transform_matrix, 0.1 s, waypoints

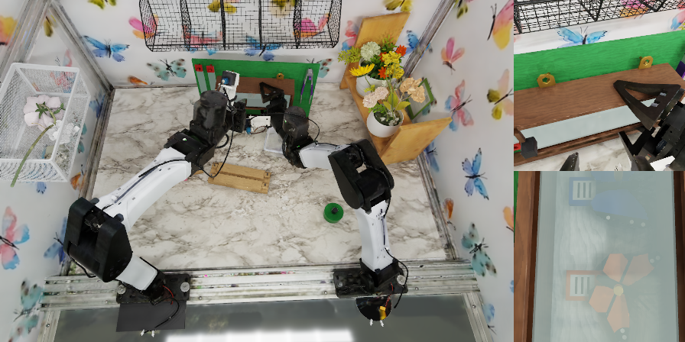R 549 -18 173, 90 44 1, -1 -1 100, 84. L 440 56 278, 87 -35 -35, -37 -93 0, 35. Camera -91 16 901, 45 -1 -89, -3 -100 0
right matrix: -0.444 -0.009 0.896 0.549 0.896 -0.006 0.444 -0.018 0.001 1.000 0.011 0.173; gripper: 0.084
left matrix: 0.323 -0.370 0.871 0.440 -0.125 -0.929 -0.348 0.056 0.938 0.004 -0.346 0.278; gripper: 0.035

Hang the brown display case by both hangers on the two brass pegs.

right matrix: -0.437 0.009 0.900 0.550 0.900 -0.001 0.437 -0.019 0.005 1.000 -0.008 0.165; gripper: 0.073
left matrix: 0.317 -0.372 0.872 0.440 -0.129 -0.928 -0.349 0.056 0.940 -0.001 -0.342 0.277; gripper: 0.036
